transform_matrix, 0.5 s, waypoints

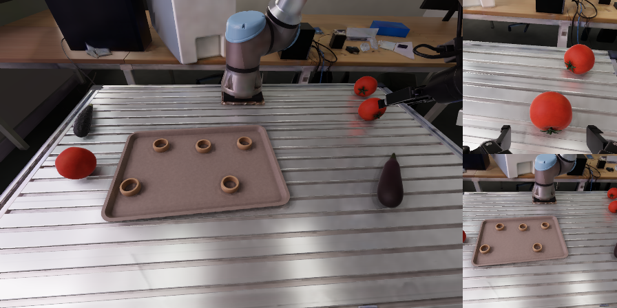R 225 410 73, -66 -8 -75, -12 99 0, 88. Camera 690 -90 369, -69 6 -72, 6 100 3
matrix: -0.741 -0.121 -0.660 0.225 -0.092 0.993 -0.079 0.410 0.665 0.002 -0.747 0.073; gripper: 0.088

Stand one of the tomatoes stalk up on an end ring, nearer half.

matrix: -0.737 -0.107 -0.667 0.208 -0.080 0.994 -0.071 0.415 0.671 0.001 -0.742 0.059
